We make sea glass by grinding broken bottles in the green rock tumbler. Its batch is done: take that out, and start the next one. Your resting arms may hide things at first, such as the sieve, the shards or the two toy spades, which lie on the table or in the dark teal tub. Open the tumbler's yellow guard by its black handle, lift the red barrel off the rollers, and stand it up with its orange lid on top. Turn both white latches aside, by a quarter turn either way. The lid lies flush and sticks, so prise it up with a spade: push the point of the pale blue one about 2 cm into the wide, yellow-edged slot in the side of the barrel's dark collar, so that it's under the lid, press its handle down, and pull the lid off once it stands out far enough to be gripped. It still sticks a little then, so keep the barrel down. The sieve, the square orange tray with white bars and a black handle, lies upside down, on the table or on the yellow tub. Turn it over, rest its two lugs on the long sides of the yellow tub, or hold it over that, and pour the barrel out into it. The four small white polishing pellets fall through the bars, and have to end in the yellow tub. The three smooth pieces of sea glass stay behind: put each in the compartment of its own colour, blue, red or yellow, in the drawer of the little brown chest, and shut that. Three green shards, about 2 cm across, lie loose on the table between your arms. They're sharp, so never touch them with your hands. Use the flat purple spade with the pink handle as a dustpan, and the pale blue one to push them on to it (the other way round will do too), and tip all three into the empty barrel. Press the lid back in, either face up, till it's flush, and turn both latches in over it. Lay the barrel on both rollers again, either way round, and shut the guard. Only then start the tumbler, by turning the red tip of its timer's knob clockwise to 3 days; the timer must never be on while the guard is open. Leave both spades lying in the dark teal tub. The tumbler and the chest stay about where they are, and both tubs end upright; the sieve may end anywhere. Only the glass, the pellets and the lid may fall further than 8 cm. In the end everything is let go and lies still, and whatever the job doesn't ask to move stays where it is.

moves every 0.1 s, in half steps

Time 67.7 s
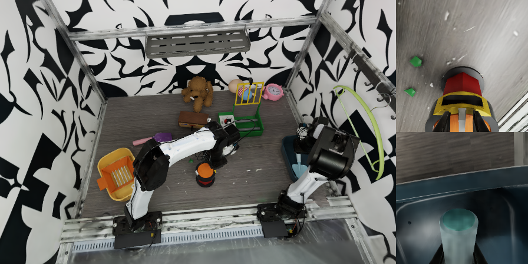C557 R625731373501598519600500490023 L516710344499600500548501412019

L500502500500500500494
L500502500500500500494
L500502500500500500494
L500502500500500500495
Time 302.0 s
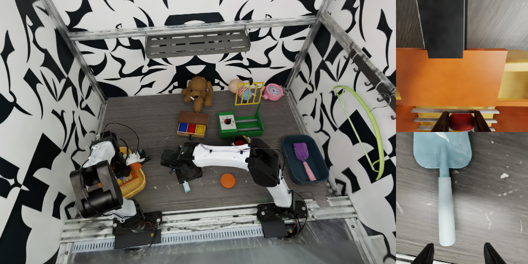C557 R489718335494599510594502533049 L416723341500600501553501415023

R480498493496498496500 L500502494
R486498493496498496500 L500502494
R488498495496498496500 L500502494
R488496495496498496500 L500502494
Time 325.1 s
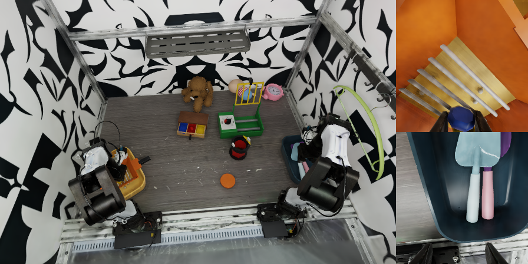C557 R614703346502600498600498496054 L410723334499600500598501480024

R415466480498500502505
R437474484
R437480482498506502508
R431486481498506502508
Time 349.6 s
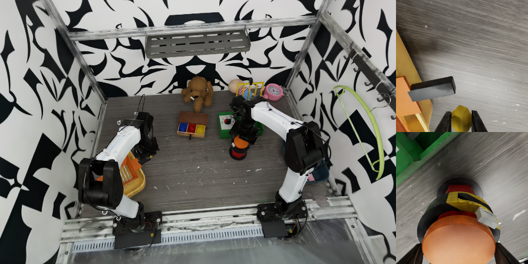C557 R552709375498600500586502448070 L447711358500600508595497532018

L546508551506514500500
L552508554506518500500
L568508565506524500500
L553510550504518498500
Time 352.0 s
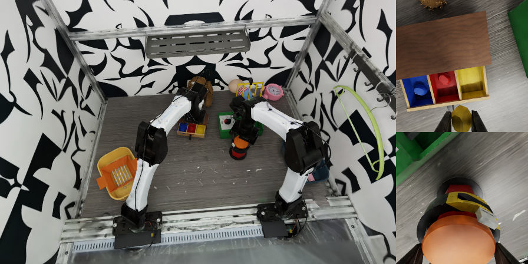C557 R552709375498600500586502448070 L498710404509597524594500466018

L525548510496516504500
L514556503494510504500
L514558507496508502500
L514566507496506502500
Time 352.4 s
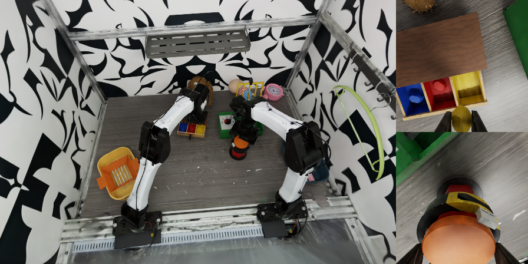C557 R552709375498600500586502448070 L500713404508597523593501462018

L514564507496506500500
L512560505
L510558505
L510558505
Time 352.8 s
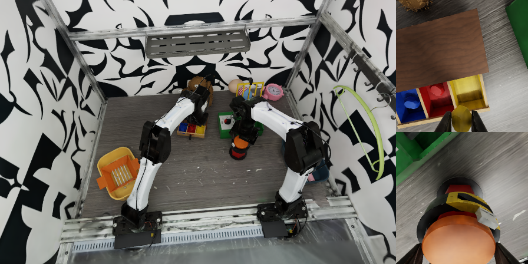C557 R552709375498600500586502448070 L500716404508597522592501461018

L510558505
L510556505
L510552505
L508546503
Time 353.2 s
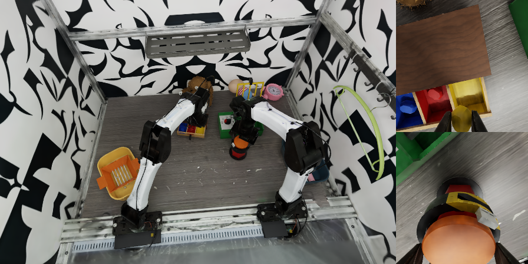C557 R552709375498600500586502448070 L500718405508597523592501461018

L510542505
L508540503
L508540501
L508540503
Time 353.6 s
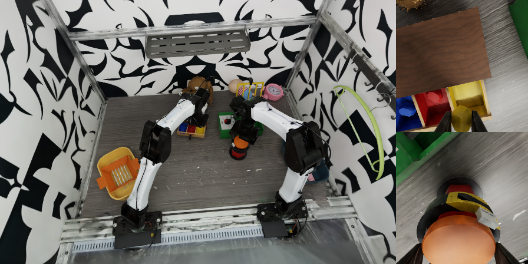C557 R552709375498600500586502448070 L500720405508597523592501461018

L506536500
L506524498
L504508498
L504496500
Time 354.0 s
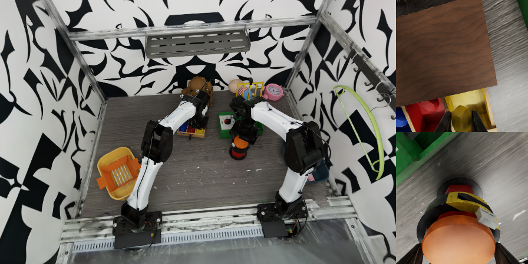C557 R552709375498600500586502448070 L500724405508597521592501460018

L504494500
L502496500
L500496500
L500496500
L500496500
L500496500
L500496500
L500496500
L500496500
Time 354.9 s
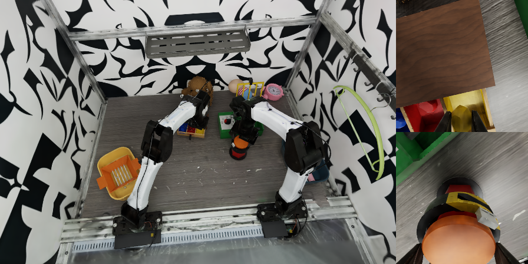C557 R552709375498600500586501448070 L501724405509597521592500460018

R498502500 L500496500502498500514
R498504500500502500500 L500496500502498500509
R498508500 L500496500
R498514500 L500496500
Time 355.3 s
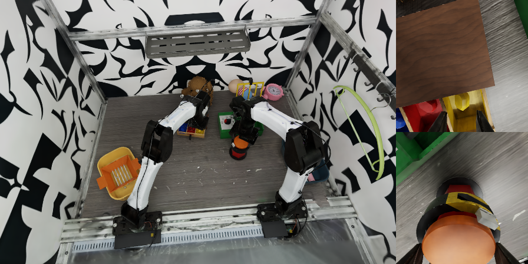C557 R552709375498600500586501448070 L501724405509597521592500460027

R498518500 L496466496
R500522500 L494436494504496500500
R500516502 L494436494
R500512500 L485444487510490497500
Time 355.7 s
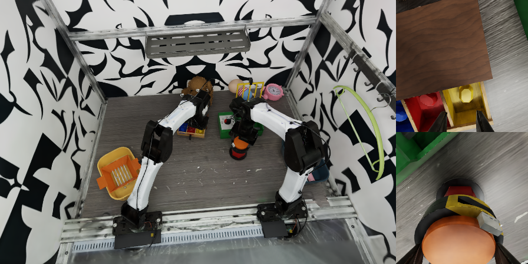C557 R552711375498600500586502448070 L501722404508598520592500460027

R500510500 L473460478514484495500
R500510500 L464478469516480495500
R500510500 L467486482523476494500
R500510500 L465496483531472492500
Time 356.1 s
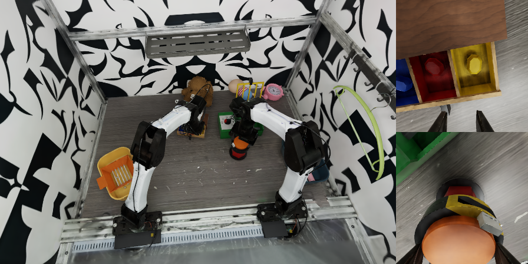C557 R552711375498600500586502448070 L494722395507597522594501467027

R500510500 L459502481535466490500
R500510500 L467496488535470490500
R500506500500502500514 L483506515533474488500
R500504500500502500510 L494522534531478490500
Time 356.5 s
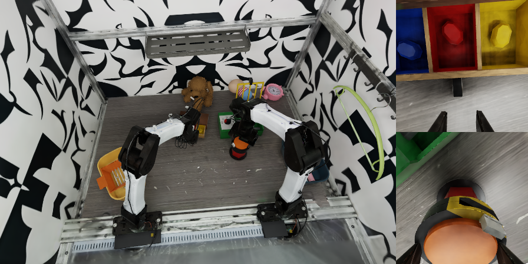C557 R551712375498600501585502448077 L488727388506595532598502478027

R502504498500502500505 L500530550525484492500
R504504496 L504528560518488495500
R504478494 L509516577514492497500
R502454494 L506512581508494499500
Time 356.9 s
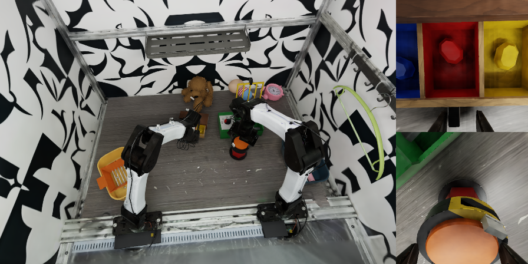C557 R551711375498600501585502447080 L490732393507592538598500482027

R502454494 L504500584508494501500
R502456498 L500496582506496500500
R502470498500498500495 L501500574
R502474496500498500495 L497504566
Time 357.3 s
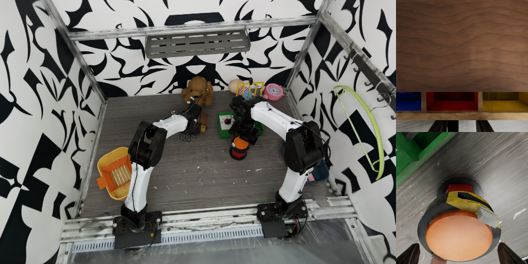C557 R552709374498600500585501447076 L492731405508591541599499484027

R500474500502498500494 L495506548
R500474502502498500494 L492508528
R500478502502498500494 L491508513
R500496500502500500494 L491508509
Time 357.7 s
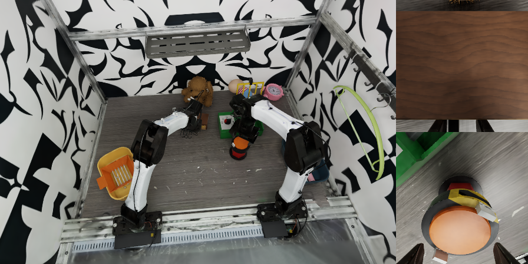C557 R552707375498600500585501447068 L493731409507591541599500484027

R500514498502500500494 L491510511
R502522500502500500494 L491508511
R502520500502500500494 L491508509
R500520502502500500494 L492506505
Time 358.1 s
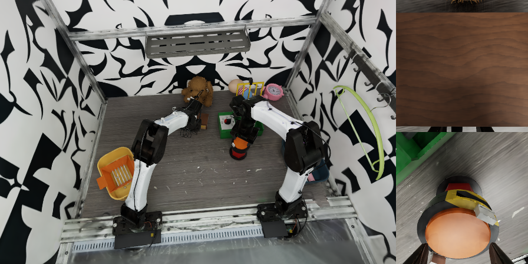C557 R552708374498600499585501447059 L492732410507591540599500484027

R500520504502500500494 L496502504
R500522502502500500494
R502526500502500500494
R500528500502500500494
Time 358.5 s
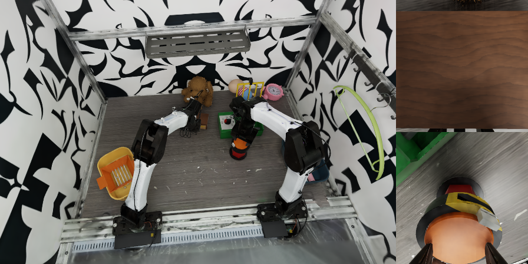C557 R552710374498600500585501447050 L491732410506591540599500484027

R500526502502500500494
R500518502502500500494
R502516502500500500494
R502514500
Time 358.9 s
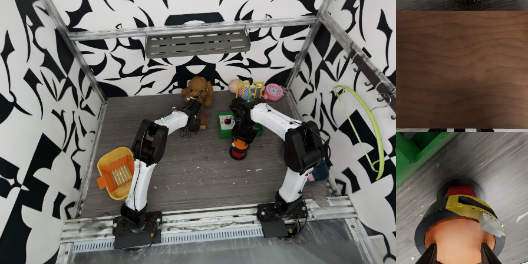C557 R552711375498600501585502447042 L491732410506591540599500484027

R502514500
R500514498
R500514498
R500514498
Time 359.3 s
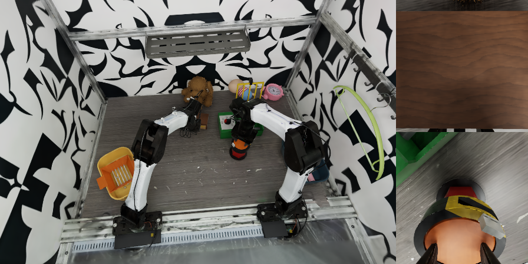C557 R552712375498600501585502447042 L491732410506591540599500484027

R500510500
R500510500
R500510500
R500510500
R500510498
R500510498
R502510498
R502510498
R502510496
R500510496
R502482496 L497474482
R502454496498496498500 L495448464
R506428500500482500495 L483424433502498500506
R510408505502468500495 L473402406500500500506
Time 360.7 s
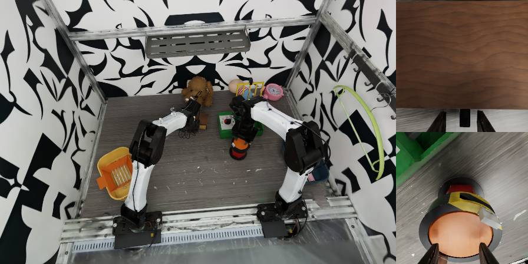C557 R551707375498600501587502450038 L489729406505591540599501484031

R514420503500460500494 L469400398500500498515
R518438495498458498500 L467418399500500500511
R519452491498458498500 L463446397494500502506
R517462493498458498500 L459462393492498503512
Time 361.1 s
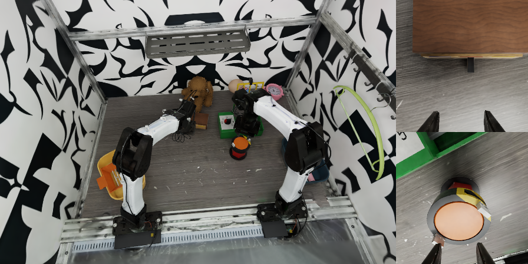C557 R553701376498600500594502467034 L485715395507590544599500484046

R514464499500458498500 L459462393490498503512
R514464505502458500500 L457458393492500501506
R514468505502458500495 L457454393494500502512
R514474507502458500495 L456460391492500501512
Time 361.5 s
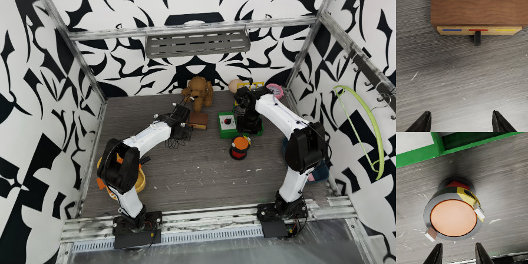C557 R554699377498600499599501485030 L479708383507589544599500484062

R514478505502458500495 L458462391492500501506
R512478507502458500495 L458466391490500503511
R511478509502458500500 L456470389490500503511
R511478509502458500500 L454472386488500503507
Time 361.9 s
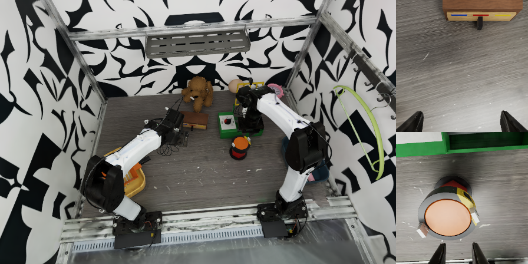C557 R556699378499600498600501504025 L474700371508589546599500484076

R510480507504468500500 L462488409488500505500
R510482507504468500500 L464492415488500505510
R508484507504468500500 L468498420488500505509
R508486507504470500500 L466498415488498505505
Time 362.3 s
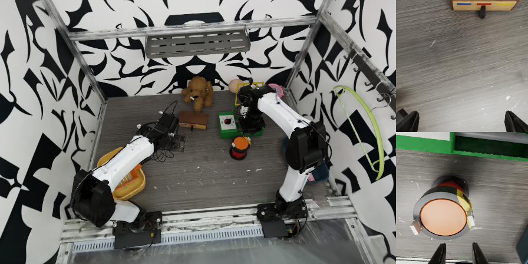C557 R557699378499600498598501519025 L471696363508589545599500484085

R508486507504472502500 L467494422488498503500
R506486506502480502500 L474502436488498503500
R510494507502472502500 L478512448488500505500
R510500507502464502500 L483518457488500505500
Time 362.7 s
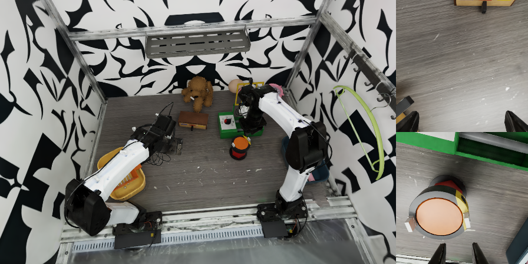C557 R558699379499600499595501530025 L469693359507589545599500485085

R508502507502464502500 L485518461490500505500
R506504504502468500500 L487516463490500503500
R504506506502472502500 L487514463490500503500
R506508506502474502500 L490510469492500503500
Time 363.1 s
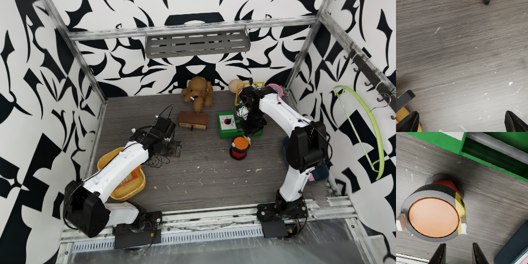C557 R559701380500600499590501543025 L467695356506590543599501485085

R506508506502476502500 L495506482
R504504506502480502500 L499504490
R502498506502486502500 L498504498
R500494504502492502500
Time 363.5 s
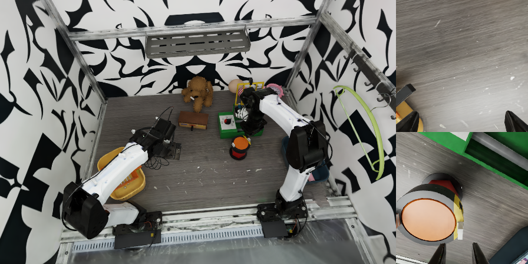C557 R559703380499600499586501551025 L467695354505591541599501484085

R500492502
R500492500
R500492500
R500492500
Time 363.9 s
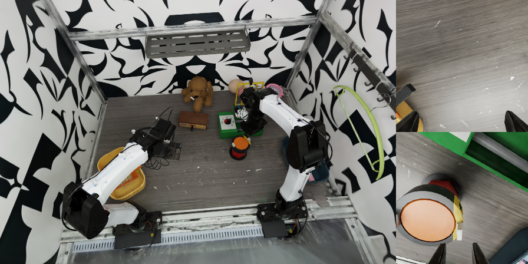C557 R560703380499600499586501552025 L467695354505591541599501484085

R500492500
R500492500
R500492500
R500492500
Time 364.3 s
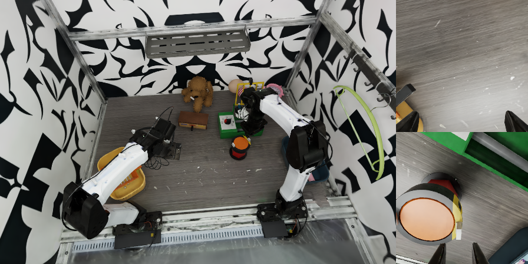C557 R560703380500600499585501552025 L467695354505591541599501484085

R498492502
R498492502
R498494502
hold
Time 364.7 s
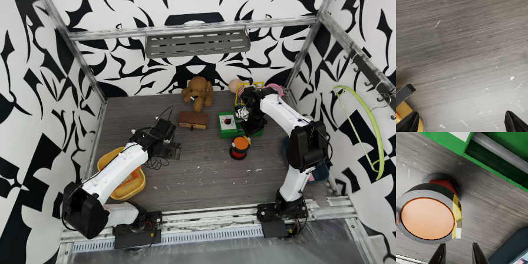C557 R560703380499600499585501552025 L467695354505591541599501484085

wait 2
R498516502
R498534502
R498548502
R498556500
R498540502500500500495
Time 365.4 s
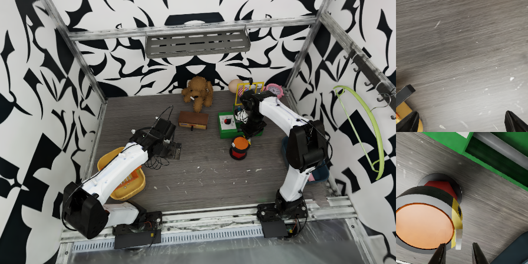C557 R560707380500600499585501552024 L467695354506591541599501484085

R496528506502500500495
R496520504500500500494
R498520500500500500494
R500520496498500500494
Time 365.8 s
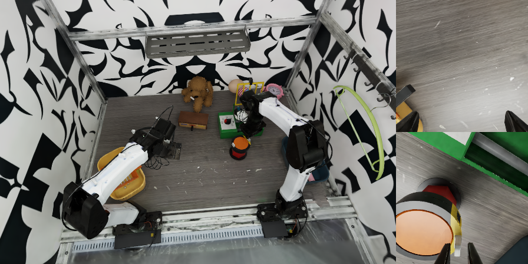C557 R560708381499600501585501552015 L467695354506591541599501484085

R500520494496500500494
R500514496498500500495
R498508500498500500495
R498508498498500500495
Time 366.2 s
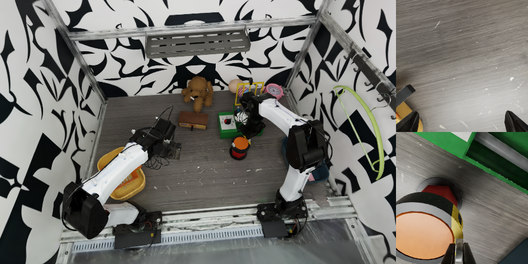C557 R559709381499600500585501552006 L467695354506591541599501484085

R500506500498500498495
R502506500498500498495
R502506500
R502506500498500498507
R500510500
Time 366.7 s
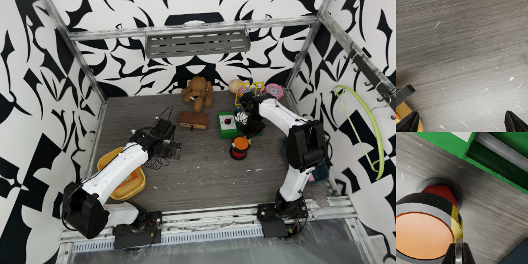C557 R559709381499600500585501552006 L467695354506591541599501484085

R500514500
R502514500498546500500
R502514500498590502500
R502514500498626502500
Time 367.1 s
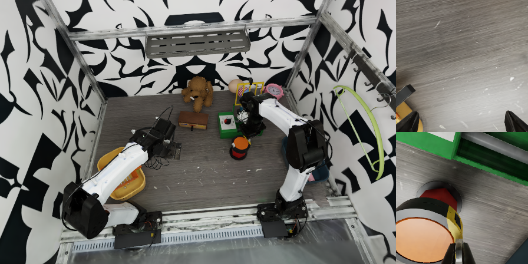C557 R560709381499600500595501532006 L467695354506591541599501484085

R500514498496646502500
R500514496496656502500
R500514496496660502500
R500514496496664504500
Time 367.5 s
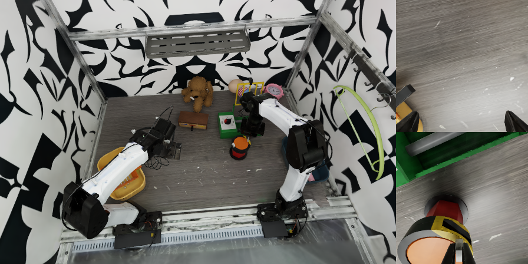C557 R561709380499600501592501462006 L467695354506591541599501484085

R500514496496664504500
R500514496496636504500
R500514496496608502500
R498514496498568502500
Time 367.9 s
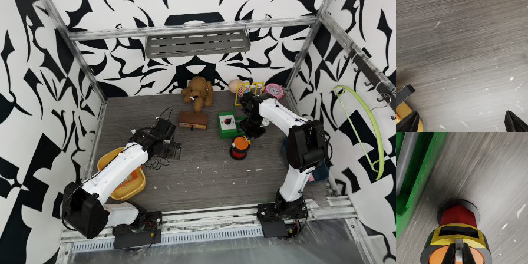C557 R561709379499600501553502415006 L467695354506591541599501484085

R498514496498540502500
R498514496498522502500
R498514496498512502500
R498514496498508502517
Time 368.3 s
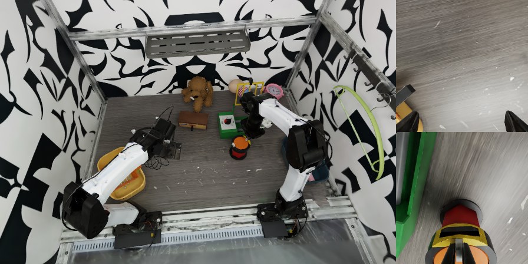C557 R561710379499600502543502410009 L467695354506591541599501484085

R498514496498506502517
R498506498498504500510
hold
hold
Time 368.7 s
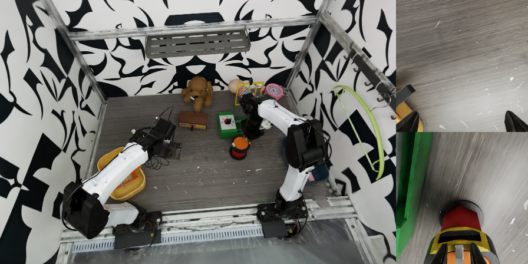C557 R561712379499600501541501409021 L467695354506591541599501484085

hold
R500470500502500500500
R500444498502498500500
R494442496502482500500
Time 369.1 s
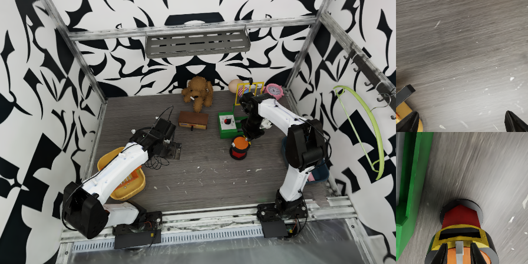C557 R561709380499600501541501409021 L467695354506591541599501484085

R491448491502468500500
R487466483500454500500
R481472481500444500500
R477472484502440500500
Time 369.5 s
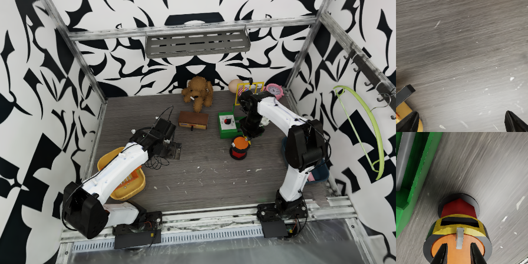C557 R559707378499600499557500418021 L467695354506591541599501484085

R477470486504438500500
R479470488504438500500
R479470488506436500500
R481470489506436500500
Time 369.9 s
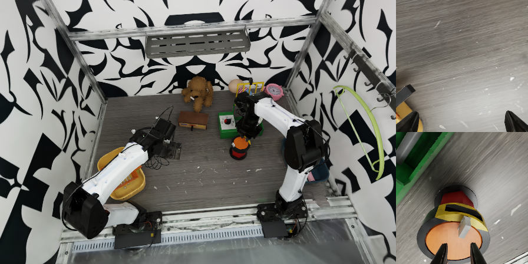C557 R556707377499600498577500436021 L467695354506591541599501484085

R479470488506436500500
R481468489506438500500
R481468491506438500500
R481466491506438502500
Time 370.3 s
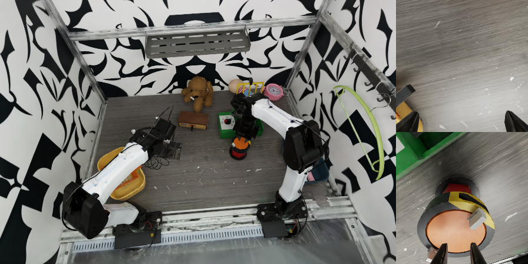C557 R552707375499600497591500459021 L467695354506591541599501484085

R480466493508436503500
R479468490508436503500
R479468490508436503500
R479468490508436503500
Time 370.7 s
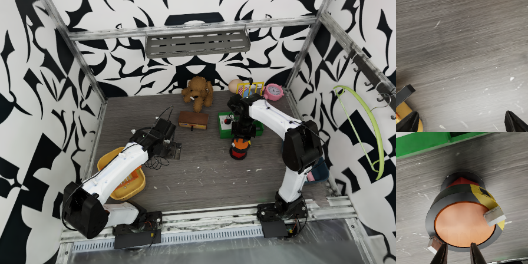C557 R549707374499600497599501486021 L467695354506591541599501484085

R479466490508438503500
R479466490508438503500
R478466492508438503500
R484466495508452503500
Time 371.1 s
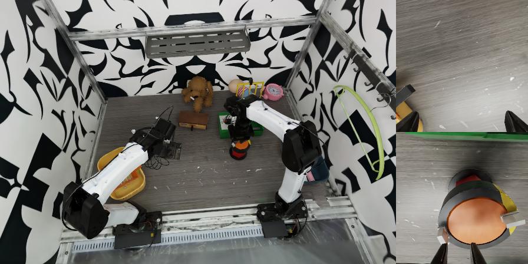C557 R546706373499600497599501513021 L467695354506591541599501484085

R486468497506454500500
R486468495506454500500
R486470495506458500500
R486474493506456500500
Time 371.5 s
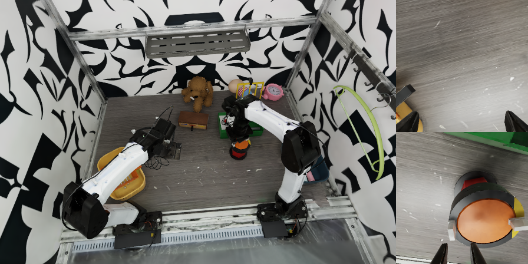C557 R544705372499600497595502531021 L467695354506591541599501484085

R486474495506456500500
R490474497506464500500
R492474499506476500500
R496476502506484500500
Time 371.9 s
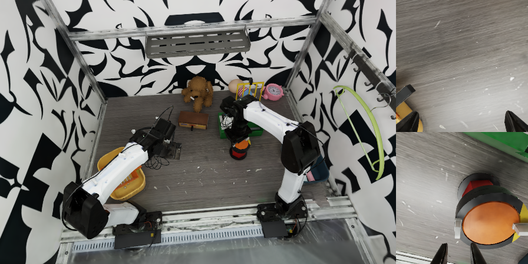C557 R542705371499600497590502543021 L467695354506591541599501484085

R498476502506488502500
R496476502506490502500
R496476502506492502500
R498478500504494502500
